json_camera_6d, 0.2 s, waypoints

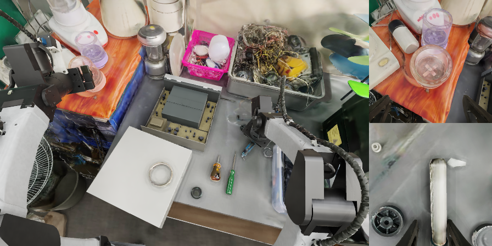R 289 57 761, 25 24 94, 71 61 -35, 39. L -336 -141 570, -17 -42 89, 98 -20 9, 93. Camera 699, 1 -51 -86
{"right": {"position": [0.289, 0.057, 0.761], "rotation": [0.656, -0.754, 0.018, 0.712, 0.611, -0.346], "gripper": 0.039}, "left": {"position": [-0.336, -0.141, 0.570], "rotation": [-0.136, -0.887, -0.441, 0.977, -0.195, 0.091], "gripper": 0.093}}

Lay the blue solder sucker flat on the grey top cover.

{"right": {"position": [0.289, 0.057, 0.761], "rotation": [0.657, -0.753, 0.029, 0.713, 0.609, -0.348], "gripper": 0.040}, "left": {"position": [-0.336, -0.141, 0.570], "rotation": [-0.136, -0.887, -0.442, 0.977, -0.195, 0.091], "gripper": 0.093}}
